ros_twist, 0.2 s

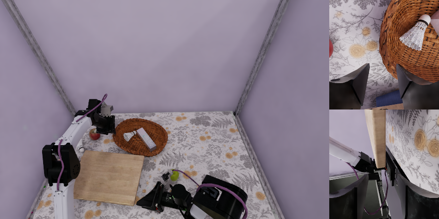R 148 41 85, 27 94 -21, -5 -21 -98, 51. L 528 257 101, 45 -21 -87, -17 -97 15, 47. Camera -75 -62 885, 71 0 -71, -2 -100 -1

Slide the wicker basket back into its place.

right_twist: {linear: {x: 0.000, y: 0.000, z: 0.000}, angular: {x: 0.00, y: 0.00, z: 0.00}}
right_gripper: {position: 0.050}
left_twist: {linear: {x: -0.003, y: -0.001, z: -0.010}, angular: {x: 0.00, y: 0.00, z: 0.04}}
left_gripper: {position: 0.047}
